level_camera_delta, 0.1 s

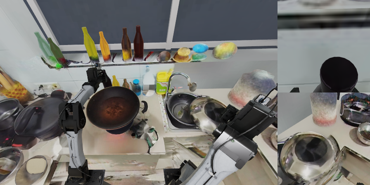R 403 413 252, 69 43 58, 64 0 -77, 69. L -313 577 757, 2 35 94, 100 1 -2, 57. Camera 812, -2 72 69, 100 3 0

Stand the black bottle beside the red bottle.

R500500500500500500501 L498457472505498497499
